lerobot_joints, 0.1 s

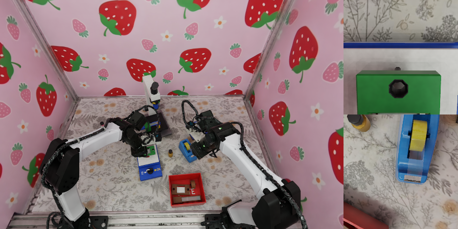R joints 23 75 67 -63 -4 -12, 254 -187 169, 27 20 -94, 57 -82 0, 50. L joints -34 105 79 -52 12 43, 298 63 83, 6 -28 -96, -98 -21 0, 46. Camera -141 -67 884, 64 -1 -77, -2 -100 -1
{"right_j1.pos": 22.7, "right_j2.pos": 74.8, "right_j3.pos": 66.9, "right_j4.pos": -63.0, "right_j5.pos": -4.3, "right_j6.pos": -12.0, "right_grip.pos": 53, "left_j1.pos": -34.1, "left_j2.pos": 105.4, "left_j3.pos": 78.7, "left_j4.pos": -51.6, "left_j5.pos": 11.6, "left_j6.pos": 42.5, "left_grip.pos": 48}

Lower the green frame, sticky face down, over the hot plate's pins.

{"right_j1.pos": 22.7, "right_j2.pos": 74.8, "right_j3.pos": 66.9, "right_j4.pos": -63.0, "right_j5.pos": -4.3, "right_j6.pos": -12.0, "right_grip.pos": 52, "left_j1.pos": -34.0, "left_j2.pos": 106.4, "left_j3.pos": 77.7, "left_j4.pos": -49.9, "left_j5.pos": 11.6, "left_j6.pos": 42.3, "left_grip.pos": 0}
